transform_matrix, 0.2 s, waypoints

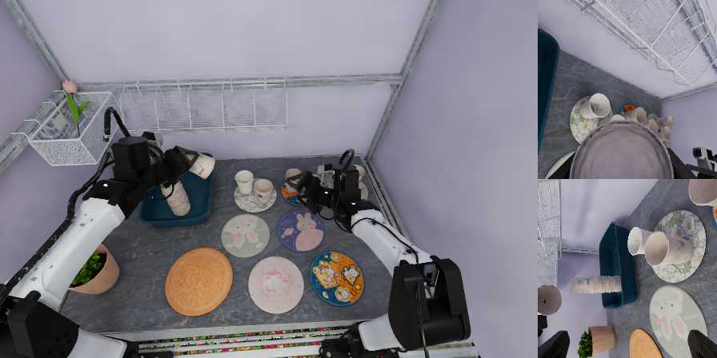R 414 -165 210, 62 67 -41, -9 -46 -88, 92. L 455 147 318, 78 -47 -41, -2 -67 75, 58. Camera -63 -49 818, 65 -4 -76, -6 -100 0
right matrix: 0.779 -0.089 0.620 0.414 -0.585 -0.458 0.669 -0.165 0.225 -0.884 -0.409 0.210; gripper: 0.092
left matrix: 0.625 -0.015 0.780 0.455 0.576 -0.665 -0.475 0.147 0.526 0.747 -0.407 0.318; gripper: 0.058

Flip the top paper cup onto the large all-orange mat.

right matrix: 0.777 0.019 0.629 0.387 -0.621 -0.137 0.772 -0.113 0.101 -0.990 -0.095 0.260
left matrix: 0.606 -0.049 0.794 0.432 0.750 -0.298 -0.591 0.098 0.265 0.953 -0.144 0.328; gripper: 0.050
